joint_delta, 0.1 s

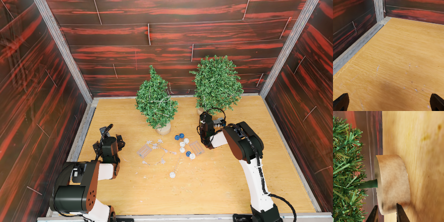R joints 26 137 71 50 28 95, 569 -166 33, 96 -13 -25, -25 -1 -97, 22. L joints 0 89 23 42 -25 -9, 377 369 86, 83 41 -37, 42 -91 -5, 91. Camera -122 47 879, 65 1 -76, -1 -100 -3

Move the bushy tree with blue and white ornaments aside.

R516525556477541528501
